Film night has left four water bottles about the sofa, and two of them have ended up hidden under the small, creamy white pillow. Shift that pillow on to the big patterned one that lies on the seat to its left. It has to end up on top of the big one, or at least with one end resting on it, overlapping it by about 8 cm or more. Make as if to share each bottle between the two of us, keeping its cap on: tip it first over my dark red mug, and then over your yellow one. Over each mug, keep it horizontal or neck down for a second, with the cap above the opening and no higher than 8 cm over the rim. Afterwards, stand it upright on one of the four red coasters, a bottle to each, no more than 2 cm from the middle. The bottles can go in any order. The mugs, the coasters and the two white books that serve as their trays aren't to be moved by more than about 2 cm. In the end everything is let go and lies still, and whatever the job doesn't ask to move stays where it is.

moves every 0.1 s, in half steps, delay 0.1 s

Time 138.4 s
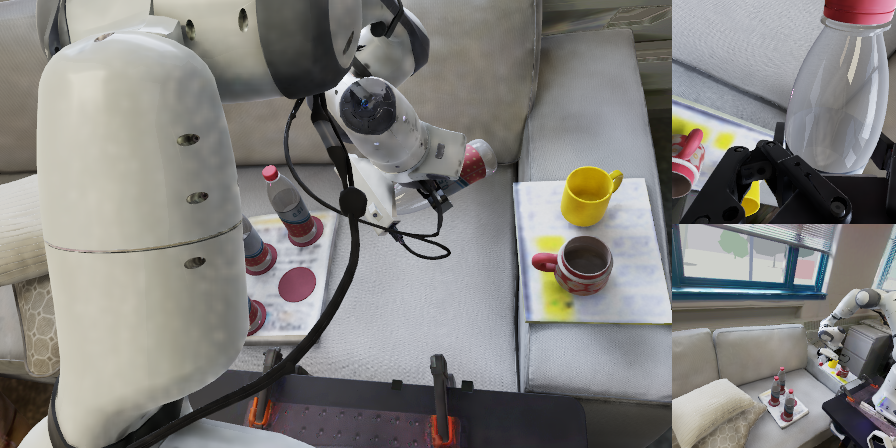C555 R491699389513595528457480588066e463551328

R502506504
R503506502
R502506501
R499506502
R499506502
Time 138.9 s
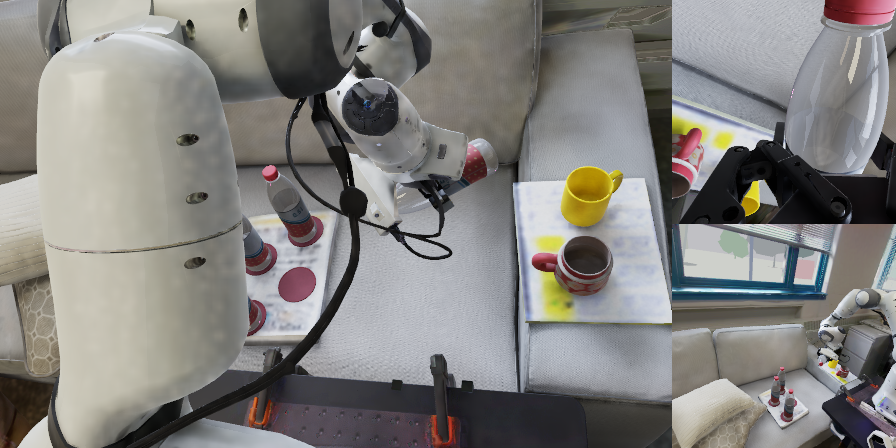C555 R491699389513595528457480588066e463551328

R499504502
hold
hold
R502500504
R502500504
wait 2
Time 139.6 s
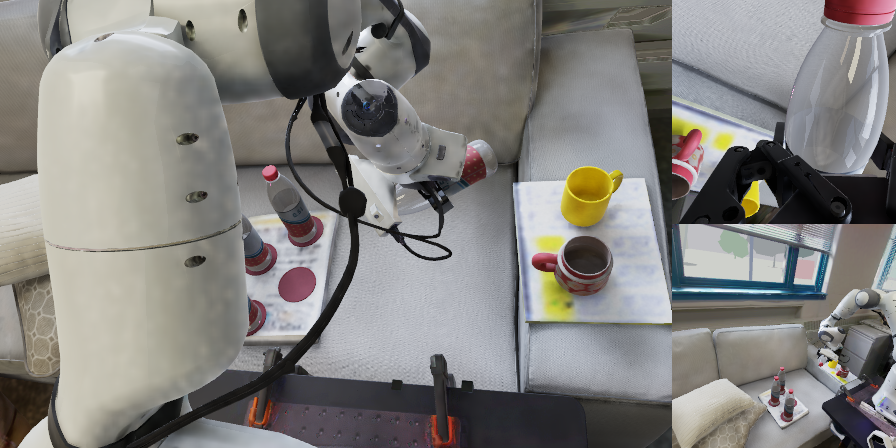C555 R491700389513595528457480588066e463551328

hold
hold
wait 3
R535506505502494497490e514508501
R624524517507478485490e541530507
R743546520512454469490e577560510
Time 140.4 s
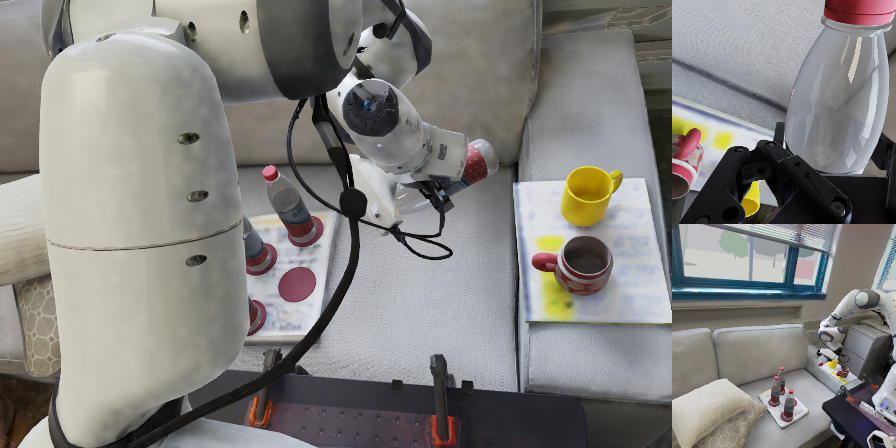C555 R493700390514595529456480587066e464552328

R719546514510458475490e572556509
R783560488507444465490e602578504
R802562462500430459490e611590496
R724548469499442466490e582572497
R708546454495442468490e580574492
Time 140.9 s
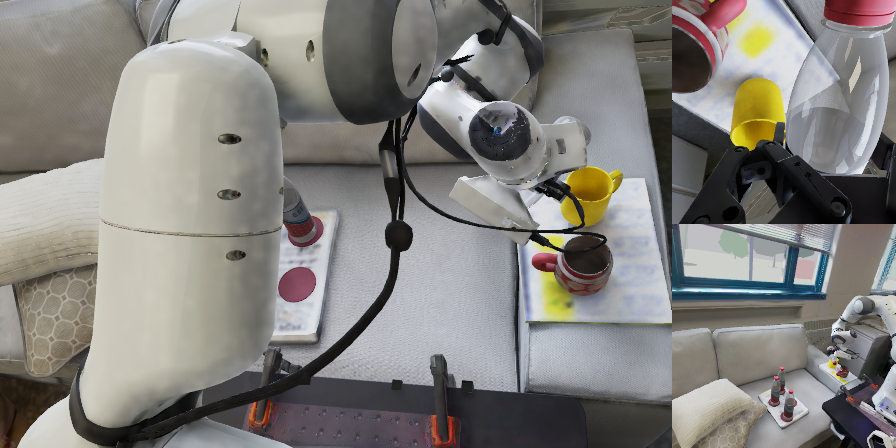C555 R541707389523589539428488569066e476561329

R644538461493452477490e560558492
R585528481494464485490e537540496
R536520493496478492490
R505516504497486498490
R492512507497490500490
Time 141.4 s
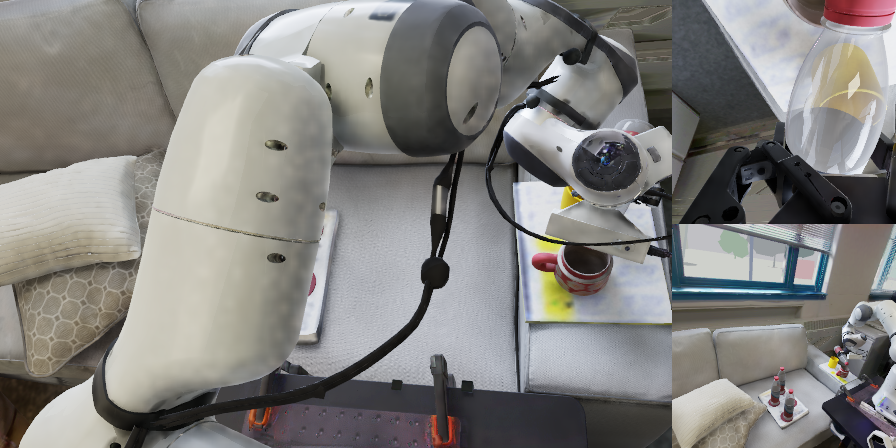C555 R565711383526587542415500552066e485570328

R492510504499492502490
R493508499
R493508497
R495506496
R497504498
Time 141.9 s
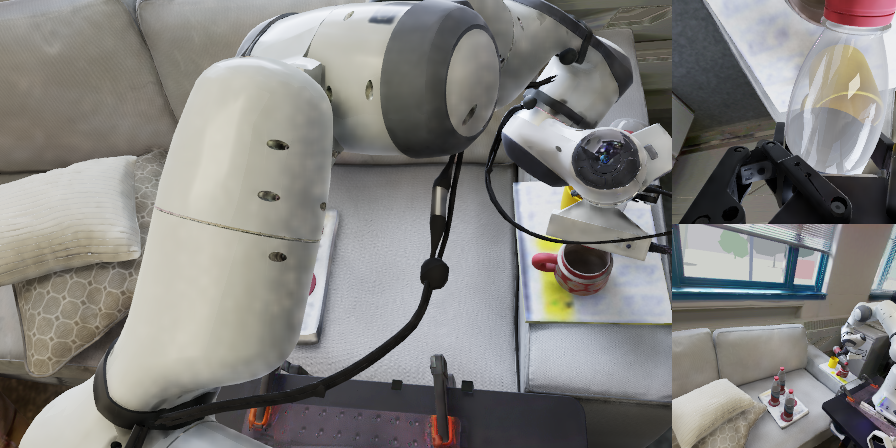C555 R565712384525587542413501549066e485571328

hold
hold
hold
R500496500
R499496502
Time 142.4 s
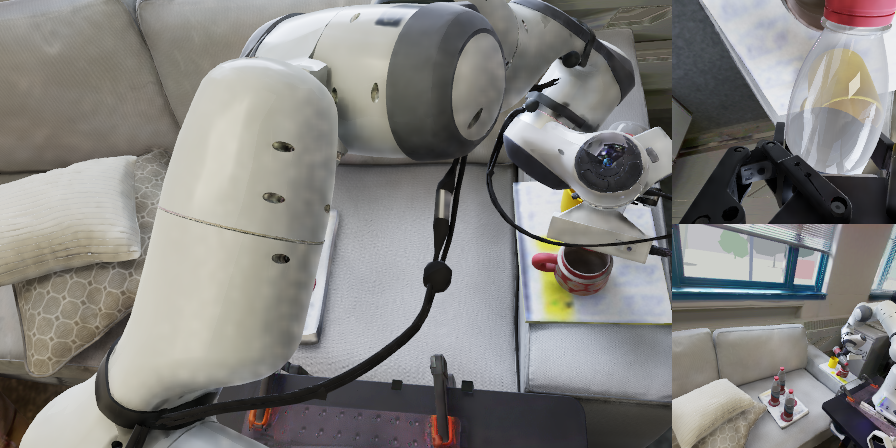C555 R565713383524587542413500549066e486571328

R499494502
R499494502
R499494502
R499494502
R500496500
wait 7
R503498510492500504490
R505496522487500507490
